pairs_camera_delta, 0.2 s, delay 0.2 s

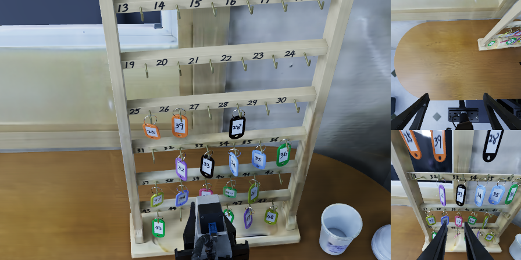R 14 117 847, -11 -76 64, 99 -10 5, 30. L -279 172 662, -2 17 99, 100 0 2, 93. Camera 949, 1 -62 -78

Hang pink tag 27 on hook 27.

R: position x=+8 y=+1 z=+7 rotation rx=+11.5 ry=-3.5 rz=+0.8 grip=+1 | L: position x=+0 y=+0 z=+0
